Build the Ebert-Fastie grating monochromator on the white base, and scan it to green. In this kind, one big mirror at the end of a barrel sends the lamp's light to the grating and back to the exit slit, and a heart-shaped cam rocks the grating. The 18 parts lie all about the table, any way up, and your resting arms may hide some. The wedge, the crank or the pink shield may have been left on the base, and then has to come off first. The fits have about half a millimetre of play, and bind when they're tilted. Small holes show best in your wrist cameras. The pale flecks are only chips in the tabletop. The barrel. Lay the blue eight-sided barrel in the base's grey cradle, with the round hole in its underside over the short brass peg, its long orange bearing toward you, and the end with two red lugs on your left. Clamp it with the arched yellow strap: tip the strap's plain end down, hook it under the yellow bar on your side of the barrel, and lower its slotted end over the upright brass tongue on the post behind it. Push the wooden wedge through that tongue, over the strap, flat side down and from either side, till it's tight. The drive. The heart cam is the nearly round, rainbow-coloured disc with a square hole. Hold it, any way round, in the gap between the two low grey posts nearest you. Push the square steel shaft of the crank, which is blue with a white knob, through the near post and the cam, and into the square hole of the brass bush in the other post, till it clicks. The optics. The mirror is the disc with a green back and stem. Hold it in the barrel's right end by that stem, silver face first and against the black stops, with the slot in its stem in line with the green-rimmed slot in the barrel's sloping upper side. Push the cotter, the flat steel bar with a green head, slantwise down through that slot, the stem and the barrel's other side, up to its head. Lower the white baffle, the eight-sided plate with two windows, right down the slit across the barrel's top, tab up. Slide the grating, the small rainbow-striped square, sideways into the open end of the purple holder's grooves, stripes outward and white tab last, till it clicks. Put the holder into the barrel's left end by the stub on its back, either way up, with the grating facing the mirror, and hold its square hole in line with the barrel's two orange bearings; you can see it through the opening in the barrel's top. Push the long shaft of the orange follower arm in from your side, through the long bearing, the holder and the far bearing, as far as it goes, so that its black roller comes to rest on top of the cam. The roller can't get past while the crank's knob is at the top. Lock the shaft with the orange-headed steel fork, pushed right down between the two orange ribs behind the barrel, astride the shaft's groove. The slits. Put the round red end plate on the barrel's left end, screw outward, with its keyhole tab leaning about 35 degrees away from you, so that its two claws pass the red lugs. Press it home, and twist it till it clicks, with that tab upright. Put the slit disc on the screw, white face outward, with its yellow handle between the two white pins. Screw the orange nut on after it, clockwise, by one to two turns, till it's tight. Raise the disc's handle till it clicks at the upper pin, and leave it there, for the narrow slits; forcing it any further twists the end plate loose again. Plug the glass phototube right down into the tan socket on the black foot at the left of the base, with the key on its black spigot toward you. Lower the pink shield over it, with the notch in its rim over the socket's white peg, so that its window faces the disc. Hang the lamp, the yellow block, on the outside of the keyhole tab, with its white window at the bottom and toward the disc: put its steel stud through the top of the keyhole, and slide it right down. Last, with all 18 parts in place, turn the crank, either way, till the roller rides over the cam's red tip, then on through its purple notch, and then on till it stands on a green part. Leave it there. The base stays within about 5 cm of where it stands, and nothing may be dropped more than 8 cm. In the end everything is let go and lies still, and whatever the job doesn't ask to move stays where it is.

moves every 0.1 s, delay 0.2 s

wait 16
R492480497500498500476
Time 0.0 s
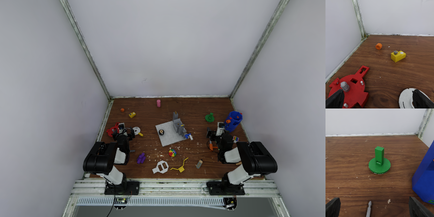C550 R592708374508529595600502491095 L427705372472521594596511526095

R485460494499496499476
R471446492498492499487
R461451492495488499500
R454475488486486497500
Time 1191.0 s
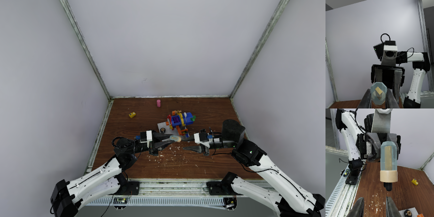C550 R522636310402521506501477597032 L509623312592460504512518402021

R514489501494502501500 L484461501501499497490
R512489504492504501500 L484464500500499497490
R510490508489506501500 L482461498501498496490
R509490510486508501500 L480461496501498496490
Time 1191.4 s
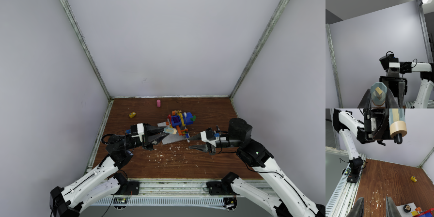C550 R528635311402520508504479598032 L504610314589455506516519403021

R508490511486508501500 L481462497501497496490
R507491513485509501500 L479462495501497496490
R507492515484509500500 L479462494501496496490
R507492515484510500500 L478462494500496496490
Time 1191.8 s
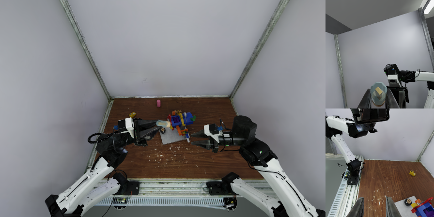C550 R531632314403520514512490599032 L497598313586449508521520404021

R507492515484510500500 L477462491500495495490
R507493515485510501500 L476462490500494495490
R507493516485511500500 L476463492499494495490
R506495513488509500500 L483474498498495496490
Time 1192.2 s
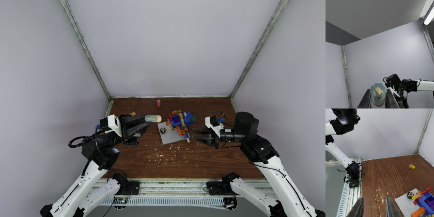C550 R533630318405523520521505598032 L489585309581443510528523407021

R507495512489510501500 L482475497497494495490
R509496513488511501500 L481474494497494495490
R511495515487513502500 L475467491497492493490
R509494513490510502500 L479472491498493494490
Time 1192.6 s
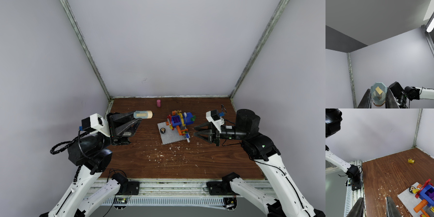C550 R534629322406525525529517594032 L483576306577438513534523409021

R508495513490510502500 L478474492497492493490
R509495514489511502500 L478476495496491493490
R510493516488512502500 L474472495495489492490
R509494513491510501500 L479477496496491494490
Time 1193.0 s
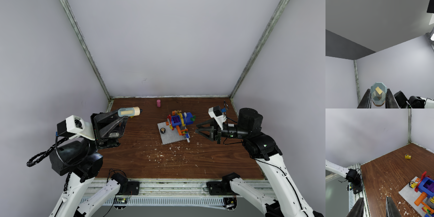C550 R537628325408526531537528589032 L476566301571432517541522412021

R510494515489512502500 L476477499493489492490
R513494518486514503500 L473477506490487490490
R511494516487513502500 L478483509490488491490
R513494517486514503500 L481490524487485492490
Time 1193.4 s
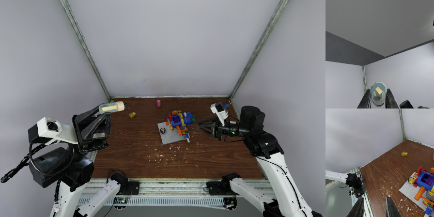C550 R539627329411527537545538581032 L468557297563426524551517416021

R515496517484516504500 L485498541482484493490
R517496518484517505500 L492506554479484496490
R517496517485517505500 L498512561479485498490
R515496515486515505500 L504519565479487501490
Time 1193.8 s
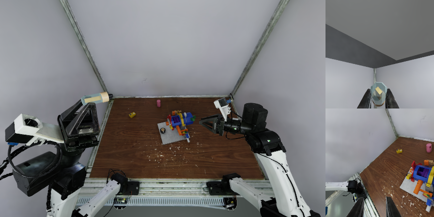C550 R543625334415530544553551568032 L461552300551423538562503422021

R514496514487515504500 L508524564480489503490
R514496514488514504500 L509525559482490504490
R514496514488514504500 L510526553484492504490
R512497512491512503500 L508520539488494504490
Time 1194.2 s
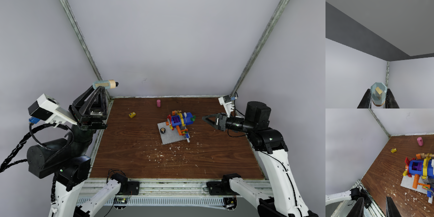C550 R547624338420533551559562552032 L461556316545431557571488430021

R512497511492512503500 L510523538488494505490
R513497511492513504500 L512526539488495506490
R515496512491514505500 L514530543488495507490
R512496510493511503500 L513526537490496507490
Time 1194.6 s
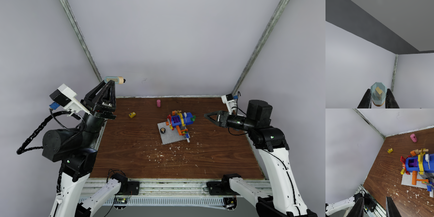C550 R550624341425536555561569538032 L463562327542439567575481436021

R513496510493512503500 L515529536489496507490
R513496511492513504500 L515529534490496507490
R516497512491514504500 L516532535490496508490
R513496510494512503500 L513526529492497507490
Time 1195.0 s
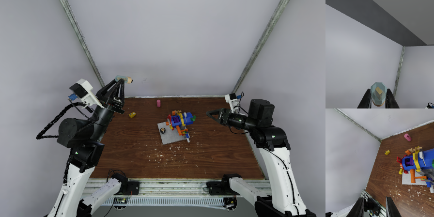C550 R553624343429537560561575526032 L466569337542449575578478441021

R513497510494512503500 L514528529491498508490
R514498510493513504500 L515530528491498508490
R516498511492515505500 L517533530491498509490
R514496509495512503500 L515527524493499507490
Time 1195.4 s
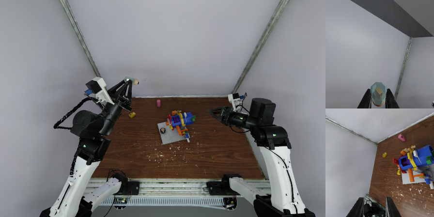C550 R556624346434540564560579512032 L470577346542459581580476446021

R513497509495512503500 L516529524493499508490
R514497510494513504500 L516531524493499508490
R516498512493515505500 L518535526492499509490
R514497510494513503500 L514526519494499507490
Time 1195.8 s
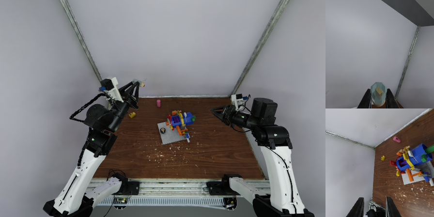C550 R559624348439542567557582500032 L474587355543469585583476449021

R515498509495514503500 L514528518494499508490
R515498509495515503500 L515530517494500508490
R517501511494516504500 L517536520493500509490
R515500509495513503500 L515530517494500508490
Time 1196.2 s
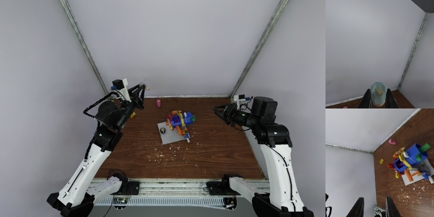C550 R562625351445545570552584487032 L478596361544479587584476452021

R515501510495514503500 L516532516494500508490
R515501511495515503500 L515532515494500509490
R516501511495517504500 L517537516494501509490
R514500509497514502500 L514530514495501508490
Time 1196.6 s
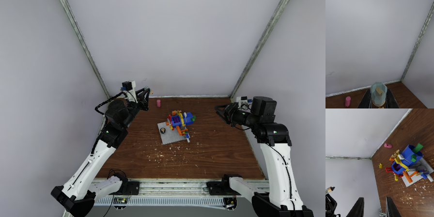C550 R566627353452548573546585475032 L482607366545490589586478454021

R514502510497515502500 L515532513495501508490
R513504512497516502500 L515531512495501508490
R513507513496517502500 L517537513494502509490
R511506512497514501500 L514530511496501508490
